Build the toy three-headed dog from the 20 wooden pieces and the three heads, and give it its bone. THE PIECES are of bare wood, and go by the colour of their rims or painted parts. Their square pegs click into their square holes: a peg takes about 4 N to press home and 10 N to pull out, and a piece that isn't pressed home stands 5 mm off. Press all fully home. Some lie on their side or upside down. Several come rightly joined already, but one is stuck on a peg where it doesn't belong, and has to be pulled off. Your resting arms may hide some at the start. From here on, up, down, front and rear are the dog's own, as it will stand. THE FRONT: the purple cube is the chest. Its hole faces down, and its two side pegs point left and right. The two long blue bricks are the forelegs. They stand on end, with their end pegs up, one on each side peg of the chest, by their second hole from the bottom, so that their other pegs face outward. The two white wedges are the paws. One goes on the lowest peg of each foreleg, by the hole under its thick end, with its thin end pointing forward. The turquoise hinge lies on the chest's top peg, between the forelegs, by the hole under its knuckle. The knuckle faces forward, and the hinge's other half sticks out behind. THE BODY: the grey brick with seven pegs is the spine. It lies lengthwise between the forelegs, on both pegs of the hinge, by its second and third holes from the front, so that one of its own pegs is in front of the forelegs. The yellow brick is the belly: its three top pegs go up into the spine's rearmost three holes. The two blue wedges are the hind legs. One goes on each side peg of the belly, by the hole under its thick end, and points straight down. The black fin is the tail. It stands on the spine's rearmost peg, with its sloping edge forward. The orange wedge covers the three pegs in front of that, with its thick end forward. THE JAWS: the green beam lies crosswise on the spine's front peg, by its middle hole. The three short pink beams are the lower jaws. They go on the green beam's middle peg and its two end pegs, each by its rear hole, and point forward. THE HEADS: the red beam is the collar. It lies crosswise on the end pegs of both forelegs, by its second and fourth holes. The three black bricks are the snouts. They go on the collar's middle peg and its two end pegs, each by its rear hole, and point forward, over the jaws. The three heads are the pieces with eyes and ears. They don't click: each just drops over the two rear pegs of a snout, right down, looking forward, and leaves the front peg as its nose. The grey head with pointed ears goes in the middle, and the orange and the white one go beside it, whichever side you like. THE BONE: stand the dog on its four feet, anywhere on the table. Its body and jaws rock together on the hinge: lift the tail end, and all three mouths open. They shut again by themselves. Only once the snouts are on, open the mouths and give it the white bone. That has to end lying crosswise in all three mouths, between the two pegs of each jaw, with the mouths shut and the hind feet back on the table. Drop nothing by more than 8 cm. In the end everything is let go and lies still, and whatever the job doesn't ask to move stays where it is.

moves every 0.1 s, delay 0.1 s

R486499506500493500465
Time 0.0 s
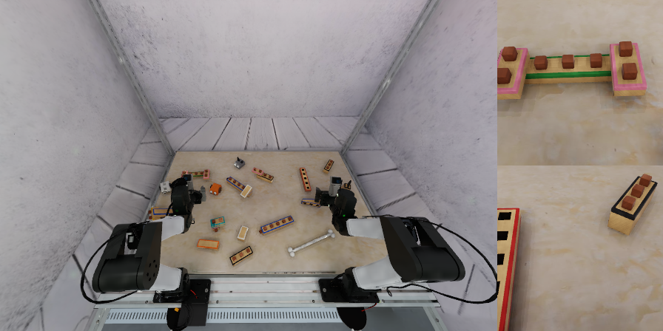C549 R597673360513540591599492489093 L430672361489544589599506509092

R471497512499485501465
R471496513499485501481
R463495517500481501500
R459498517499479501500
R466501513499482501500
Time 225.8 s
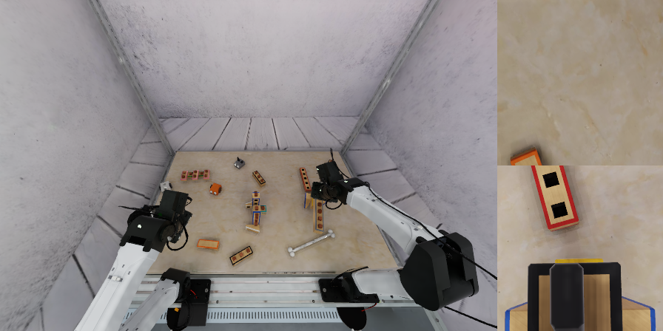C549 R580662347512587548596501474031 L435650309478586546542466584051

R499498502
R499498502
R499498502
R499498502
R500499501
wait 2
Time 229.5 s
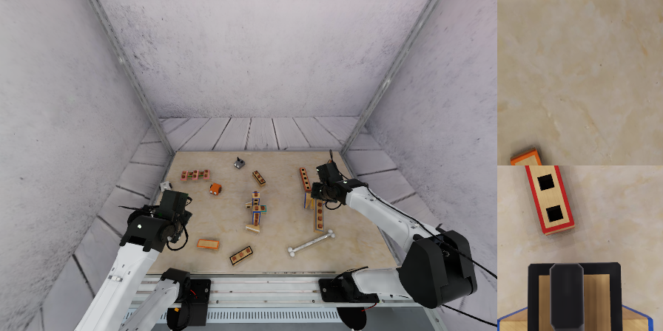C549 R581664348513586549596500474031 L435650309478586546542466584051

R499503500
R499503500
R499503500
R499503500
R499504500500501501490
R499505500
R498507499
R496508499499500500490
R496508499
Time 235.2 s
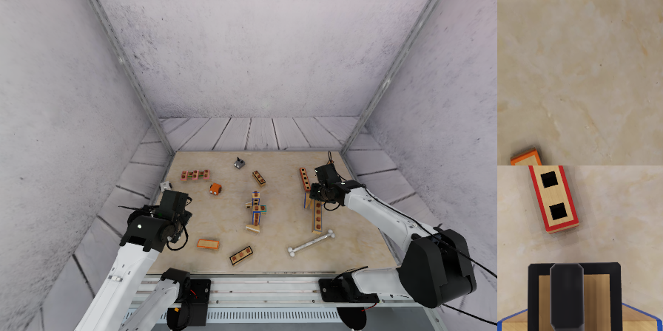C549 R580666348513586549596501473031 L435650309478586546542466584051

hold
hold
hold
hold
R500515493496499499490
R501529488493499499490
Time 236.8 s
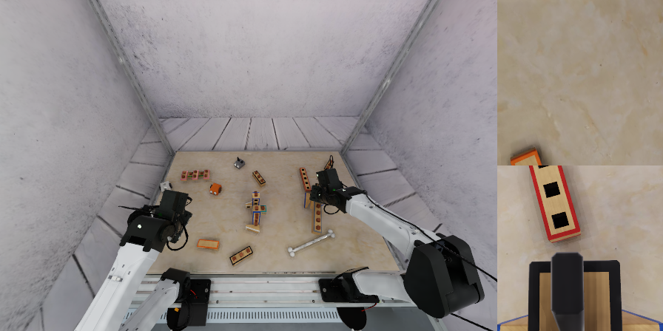C549 R580667348512582556596503473031 L435650309478586546542466584051

R502541477481499498490
R501523484486500498490
R499510488488499500490
R499495495493500500490
R499498494493500500490
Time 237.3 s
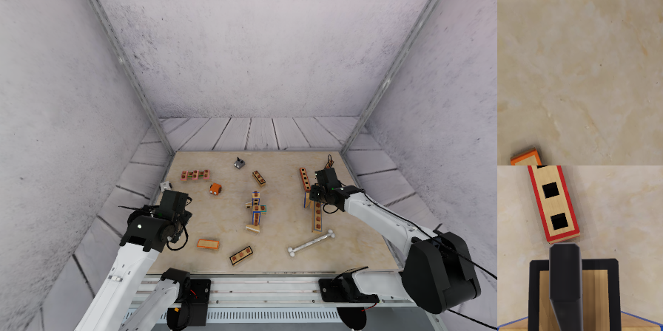C549 R580667349514583554596502473031 L435650309478586546542466584051

R499499494494500500490
R500499497496500500490
R500499498497500500490
R500499498497500500490
R500499498497500500490
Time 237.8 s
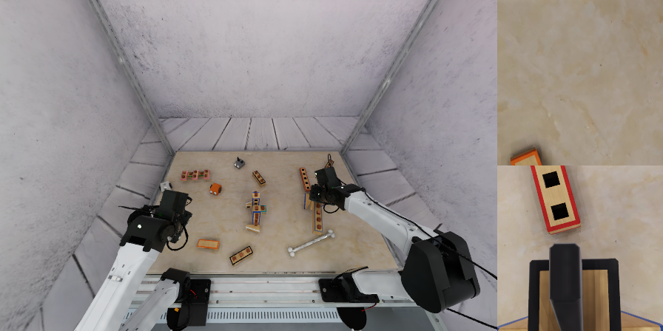C549 R580667347513585552597501474031 L435650309478586546542466584051

hold
hold
hold
hold
hold
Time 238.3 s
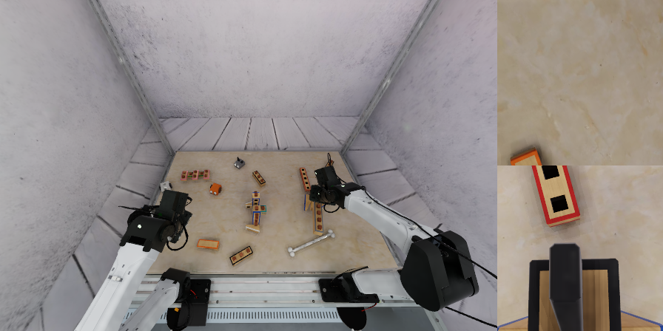C549 R579667347512586549597501474031 L435650309478586546542466584051

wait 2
R501488501
R501477501501502499490
R503468500505508497490
R506466498509513494490
R511473494512518492490
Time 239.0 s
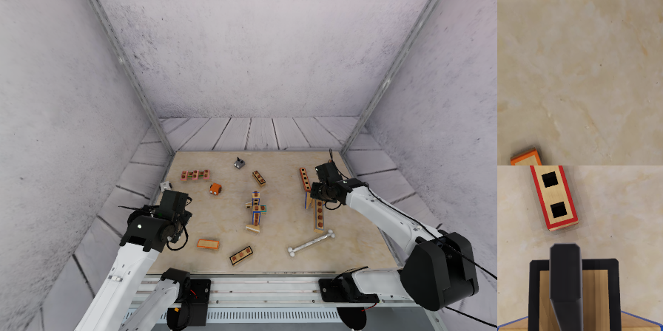C549 R580662347515586549596500471031 L435650309478586546542466584051

R512477492514520490490
R515480494516522489490
R518484494517524489490
R519488492517524488490
R520490491517525488490
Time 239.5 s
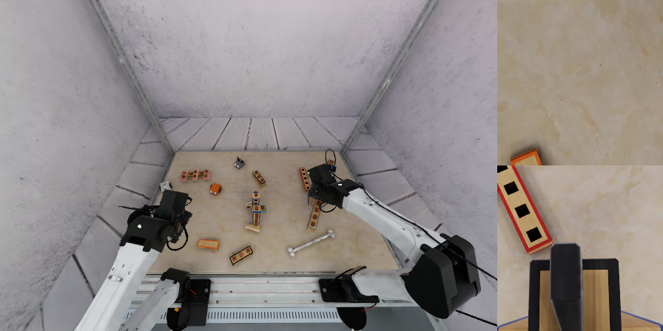C549 R581657345533578553588495452031 L435650309478586546542466584051

R520492491517525487490
R520494492517525487490
R521499491516525486490
R521500490516524485490
R521501489517524485490
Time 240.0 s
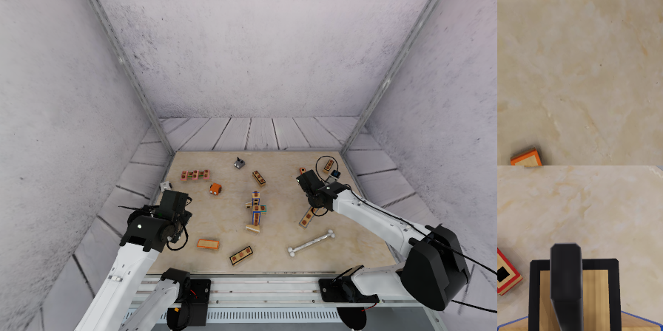C549 R584657343555565552571496430031 L435650309478586546542466584051

R520501488517523484490
R518502489515519486490
R515501491512514487490
R512498494511509489490
R510497495509506489490
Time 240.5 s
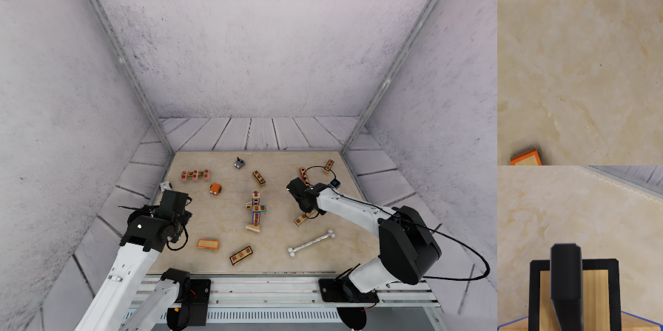C549 R588662340572554544553500415031 L435650309478586546542466584051

R509497495507504489490
R509499494505503489490
R510500493504503489490
R509500493503502489490
R509497493502501489490
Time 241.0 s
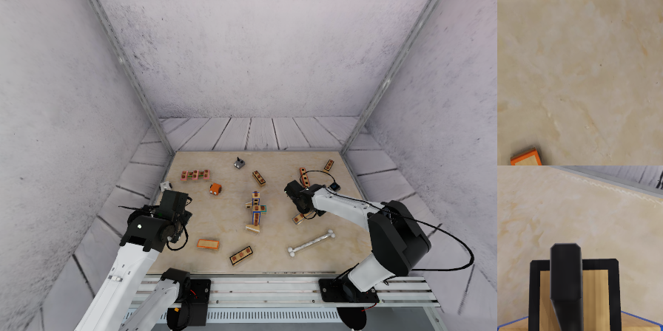C549 R588665340575550543547505412031 L435650309478586546542466584051

R508494494502500489490
R508492494501500489490
R508492494501499489490
R508493494500499489490
R507492494500499489490
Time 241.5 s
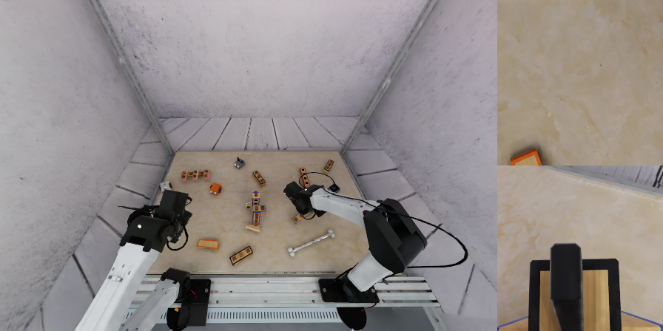C549 R589666340577549542545506411031 L435650309478586546542466584051

R507492495500499491490
R505493497500499493490
R504495498500499495490
R502496500500500497490
R501497500
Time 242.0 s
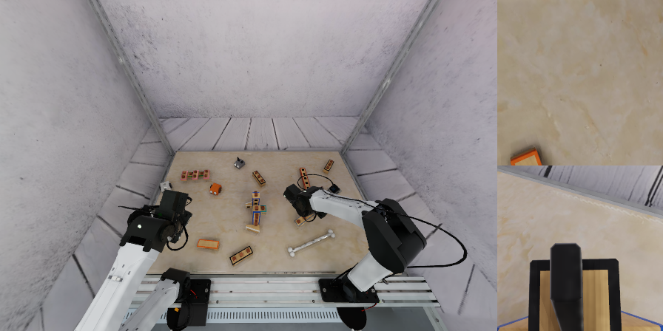C549 R590664338580543543546502411031 L435650309478586546542466584051

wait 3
R499500502
R499500502
R499500502
R499500502
hold
hold
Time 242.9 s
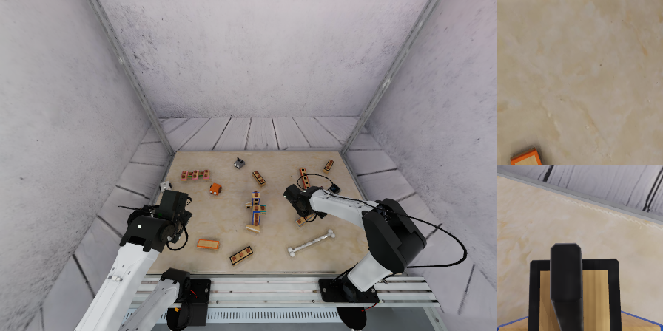C549 R591664338580541543546501411031 L435650309478586546542466584051

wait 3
R499504500
R499507500
R499509500
R500511500
R500512499
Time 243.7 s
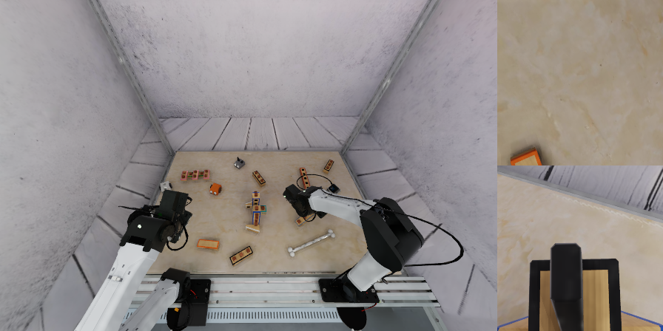C549 R590665339580541542546501411031 L435650309478586546542466584051

R501513498
R501511497
R502508497
R501506497
R502506496
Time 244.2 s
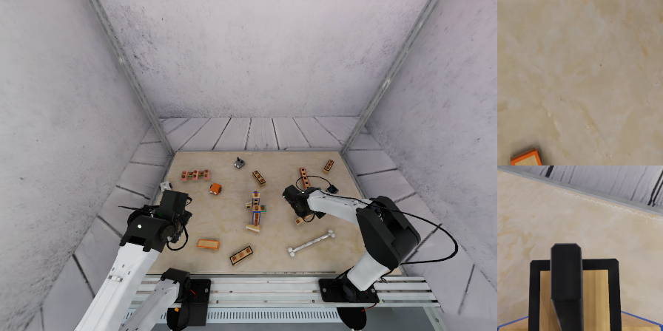C549 R590667340580541543546502411031 L435650309478586546542466584051

R502506496
R502506496
R501504497
R501502498
R500502499
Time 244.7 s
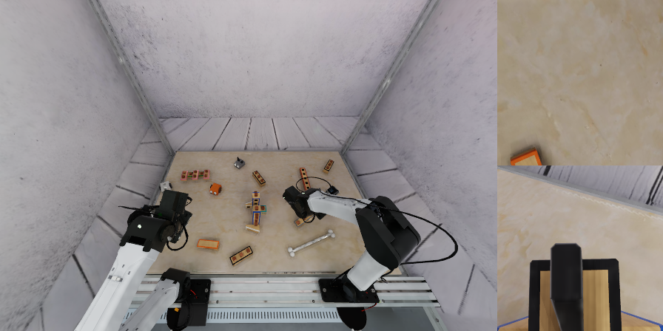C549 R590668339580541543546501411031 L435650309478586546542466584051

hold
hold
hold
R500501499499499500527
R500501500499499500527
R500500500499499500524
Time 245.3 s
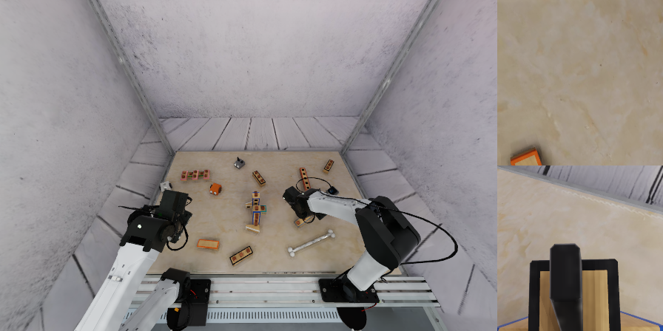C549 R591668339580541543546501411056 L435650309478586546542466584051

hold
hold
hold
R494496496
R488492493
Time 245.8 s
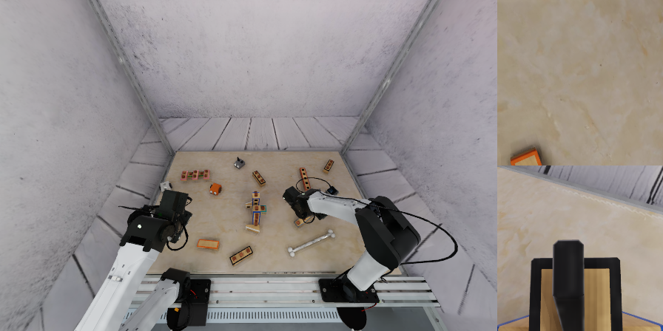C549 R590668339580541543547500412057 L435650309478586546542466584051

R482486490
R480482489
R483476488495496498500
R487471486489492495500
R493472488484487492500
